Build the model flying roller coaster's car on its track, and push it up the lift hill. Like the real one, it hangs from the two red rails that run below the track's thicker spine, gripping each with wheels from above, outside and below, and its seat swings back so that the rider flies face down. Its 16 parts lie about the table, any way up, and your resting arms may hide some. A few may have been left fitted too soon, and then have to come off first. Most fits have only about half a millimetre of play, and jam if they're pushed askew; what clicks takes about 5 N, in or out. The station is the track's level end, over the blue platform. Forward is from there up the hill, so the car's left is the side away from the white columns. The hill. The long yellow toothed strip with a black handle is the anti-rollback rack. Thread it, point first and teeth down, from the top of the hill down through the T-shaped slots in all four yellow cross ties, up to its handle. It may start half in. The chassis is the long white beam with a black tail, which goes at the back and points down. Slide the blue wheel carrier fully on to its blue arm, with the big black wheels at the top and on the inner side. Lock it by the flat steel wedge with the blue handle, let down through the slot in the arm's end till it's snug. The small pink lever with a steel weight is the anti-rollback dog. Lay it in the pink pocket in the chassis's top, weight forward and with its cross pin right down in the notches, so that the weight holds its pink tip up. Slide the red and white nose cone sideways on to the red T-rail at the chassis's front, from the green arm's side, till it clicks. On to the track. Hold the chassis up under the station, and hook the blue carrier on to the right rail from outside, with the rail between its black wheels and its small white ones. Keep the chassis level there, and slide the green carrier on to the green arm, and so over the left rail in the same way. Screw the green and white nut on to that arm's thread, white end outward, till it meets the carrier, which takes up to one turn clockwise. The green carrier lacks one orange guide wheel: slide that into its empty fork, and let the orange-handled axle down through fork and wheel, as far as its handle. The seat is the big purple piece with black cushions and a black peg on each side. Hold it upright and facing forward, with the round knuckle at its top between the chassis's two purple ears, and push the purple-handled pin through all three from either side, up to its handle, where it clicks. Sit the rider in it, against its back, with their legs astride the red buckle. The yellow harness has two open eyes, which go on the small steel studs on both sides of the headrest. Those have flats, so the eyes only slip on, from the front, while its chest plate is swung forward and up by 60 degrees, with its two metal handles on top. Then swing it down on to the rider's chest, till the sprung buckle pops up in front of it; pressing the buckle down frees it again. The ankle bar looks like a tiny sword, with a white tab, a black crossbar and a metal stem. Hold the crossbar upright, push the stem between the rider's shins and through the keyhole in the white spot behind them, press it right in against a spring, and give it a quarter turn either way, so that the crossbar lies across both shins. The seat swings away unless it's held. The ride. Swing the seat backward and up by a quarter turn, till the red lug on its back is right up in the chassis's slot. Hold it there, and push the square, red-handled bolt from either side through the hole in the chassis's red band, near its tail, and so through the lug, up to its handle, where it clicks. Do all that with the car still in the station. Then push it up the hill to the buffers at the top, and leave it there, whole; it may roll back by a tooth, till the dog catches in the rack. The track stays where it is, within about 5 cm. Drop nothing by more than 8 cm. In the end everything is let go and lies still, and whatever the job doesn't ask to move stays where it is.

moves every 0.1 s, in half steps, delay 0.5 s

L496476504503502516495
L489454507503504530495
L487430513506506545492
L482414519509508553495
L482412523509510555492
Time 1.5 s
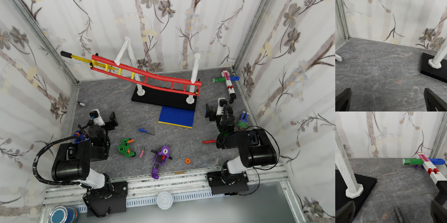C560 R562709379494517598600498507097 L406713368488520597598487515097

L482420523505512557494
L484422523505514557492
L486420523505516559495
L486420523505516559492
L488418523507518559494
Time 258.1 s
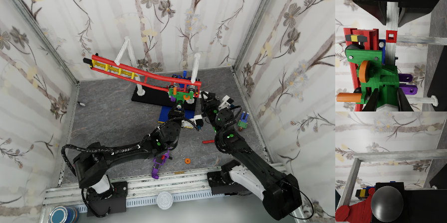C560 R536669367469500595498600499020 L510669355526502597493600500025

L492498495505498507490
L492498495
L492498495
L492498495
L492496495
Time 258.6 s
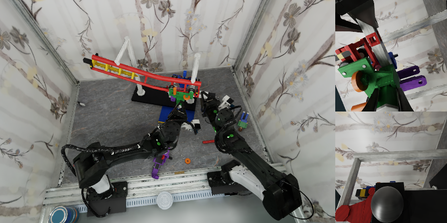C560 R536669367469500595498600499020 L509669356526502597459591509025

L491498493502498496514
L491498491502498496513
L491496491492498453510
L490482497484496404500
L486478503474496363500
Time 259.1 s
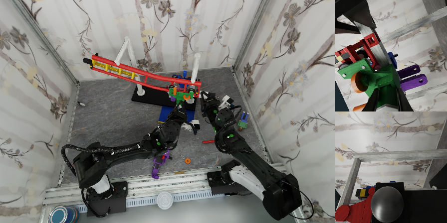C560 R536669367469500595498600499020 L509669356526502597457590509025

L486480503468496343500
L486482505464494334500
L485486507463494330500
L485488507473494373473
L487490507485496416473
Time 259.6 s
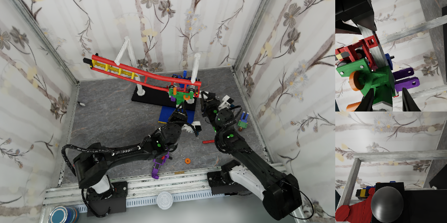C560 R536669367470500595498600499020 L510671354526504596473596503037

L491502507492498457485
L493504507496498476486
L493504507497498484486
L493504507499498488486
L493504507499498490490
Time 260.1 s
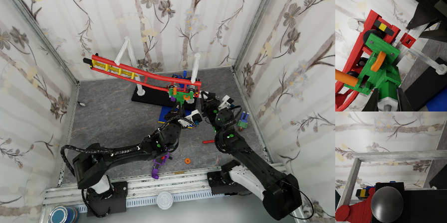C560 R536669367470500595498600499020 L509668353525501597557581484024

L493504507501498492490
L493504507501498494490
L493504507501498494490
L493504507501498494490
L493504507501498494490
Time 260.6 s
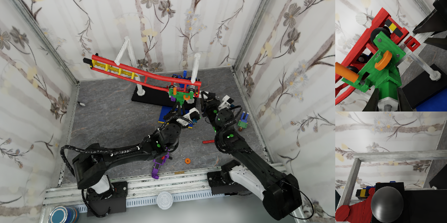C560 R536669367470500595498600499020 L509668353525501597563575483024

L493504507501498494490
L493504507501498494490
L495504506501498494490
L498504504
L498504504
L498504504
L498504504
L498504504
L498504504
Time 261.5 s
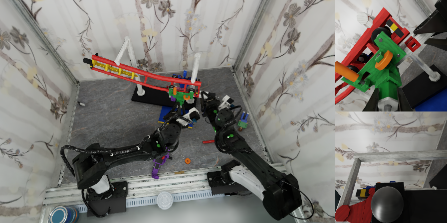C560 R536669367470500595498600499020 L509668353525500597565574483024

L498504504
L500504504
L500504504
L500504504
L500504502
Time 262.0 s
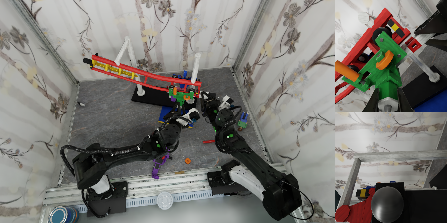C560 R536669367470500595498600499020 L509668353525500597566574483024

L500504502
L498504504
L500504502
L500504502
L500504502
L498504504503500516490
L500504502505500531490
L498504502510498545490
L498504502511498553490
L498504502513498557490
L498504502513500557490
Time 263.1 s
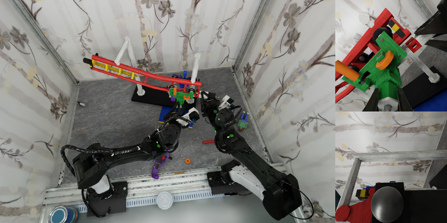C560 R536669367470500595498600499020 L509668353525499597566573484024

L498502502513500557490
L498502502513500559490
L498502502513498559490
L498502502513498559490
L496500502513498559490
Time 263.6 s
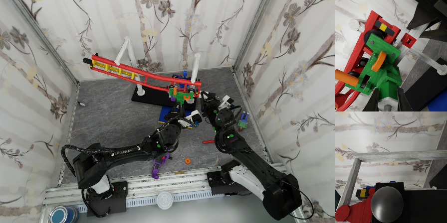C560 R536669367470500595498600499020 L510668353525499597545589489024

L496500502515498560490
L496500502515498562490
L496498502515498560490
L496498502515500560490
L496498502513500557490
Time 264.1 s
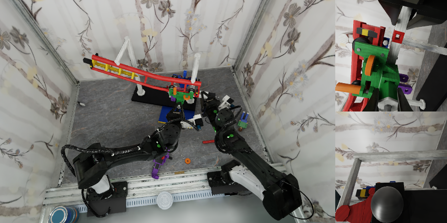C560 R536669367470500595498600499020 L510669353525500597516599496024

L496498500515500560490
L496496500515500560490
L496496500510500545490
L496496500508500529490
L496494500505500516490
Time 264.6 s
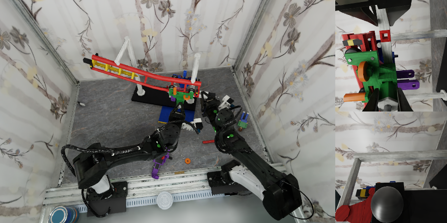C560 R536669367470500595499600499020 L509669354525500597484599504024

L496494500503500510490
L496494500501500508490
L496494500501500506490
L496494500
L496494500
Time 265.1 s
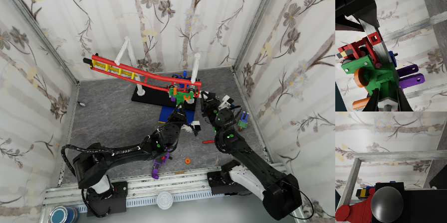C560 R536669367470500595499600499020 L509669354525501597462592509024

L496494500
L496494500
L496494500
L496494500
L498494500
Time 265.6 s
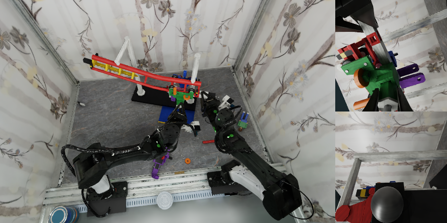C560 R536669367470500595498600499020 L509669354525501597460591510024

L498496500
L498496500
L498494500
L498496500
L498496500
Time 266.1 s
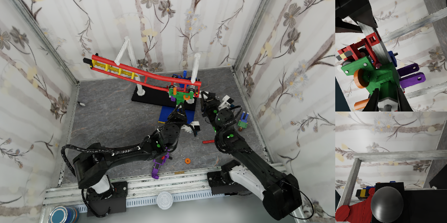C560 R536669367470500595498600499020 L509669354525501597459590510024

L498496500
L498496500
L498496500
L498494500
L498496500
L498496500
L498496500
L498496504500500498514
L495496508500500498514
L497494508490500451511
L502486500481502400500
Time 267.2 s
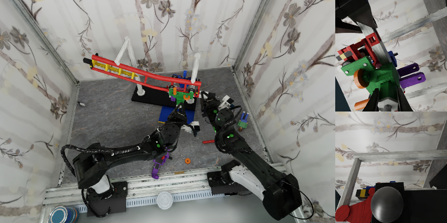C560 R536669367470500595498600499020 L509669354525501597458590510024

L502486500470502361500
L502488500466500340500
L500488500463500330500
L502488500461500324500
L502486500460500320500
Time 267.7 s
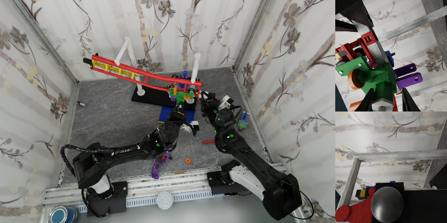C560 R536669367470501595498600499020 L509671355525502597469595506037

L504486498462500318500
L506484499462500318500
L508480499462500318500
L508480497474500363473
L510478497486500410473
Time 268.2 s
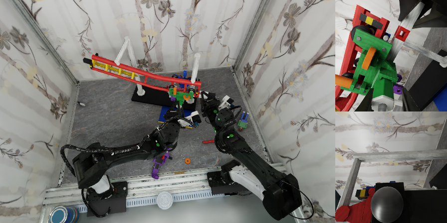C560 R536669367470501595498600499020 L508671355525503597557581483037

L508476499495500447485
L504476500499498466486
L504476500502498476486
L504474500504498482490
L504476500503496484490
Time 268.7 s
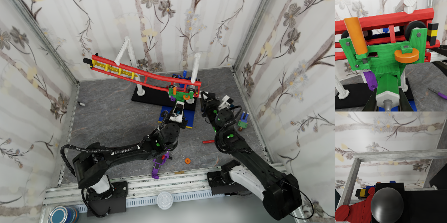C560 R536669367469501595498600499020 L508671355525504597597506475025

L502476500503496486490
L502474500505496486490
L502476500505496486490
L502476500505496488490
L502476500505496488490
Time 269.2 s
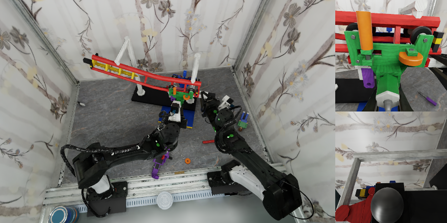C560 R536669367469501595498600499020 L509671355526504597597497475025

L502474500505496488490
L502474500505496488490
L502476500505496488490
L502476500505496488490
L502476500505496488490
L502476500505496488490
L502474500505496488490
L502476500505496488490
L502476500505496488490
L502476500505496488490
L502476500505496488490
L502476500505496488490
L502476500505498488490
L502476500503500488490
L502478500503500490490
L502478500503500490490
L502478500505500492490
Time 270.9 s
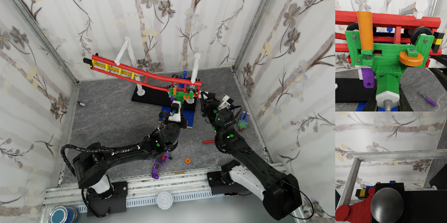C560 R536669367469500595498600499020 L509671355525503597597496475025

L502478500505500492490
L502478500507502509490
L502478500510502523490
L502478500513502535490
L502478500516502544490
